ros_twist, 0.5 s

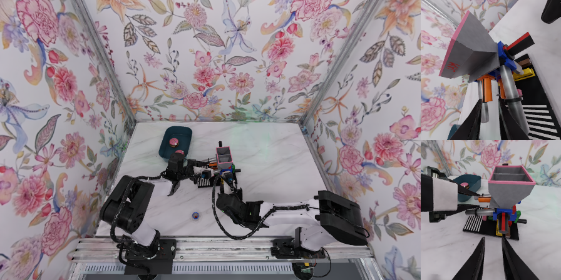R 232 0 133, 89 22 -41, 24 -97 0, 27. L 334 79 118, 49 -80 -35, -68 -9 -73, 28. Camera -124 71 882, 63 -1 -77, 0 -100 1

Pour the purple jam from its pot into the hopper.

right_twist: {linear: {x: 0.000, y: 0.000, z: 0.000}, angular: {x: 0.00, y: 0.00, z: 0.00}}
right_gripper: {position: 0.027}
left_twist: {linear: {x: -0.014, y: 0.024, z: 0.011}, angular: {x: 0.00, y: 0.00, z: 0.00}}
left_gripper: {position: 0.028}
